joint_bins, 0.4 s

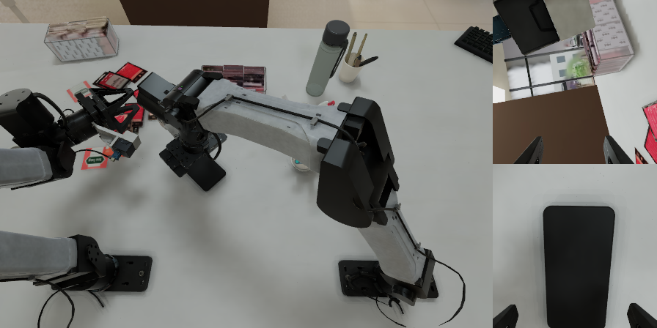R joints 59 134 120 -63 0 12, 262 129 65, 11 19 -98, 74 -68 -4, 93. L joints 18 87 25 48 61 110, 357 271 153, 72 -69 -12, 1 18 -98, 52. Camera -3 2 571, 44 0 -90, 2 -100 1

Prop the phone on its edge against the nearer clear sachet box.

128 129 129 127 128 128 255 128 128 127 128 128 128 141
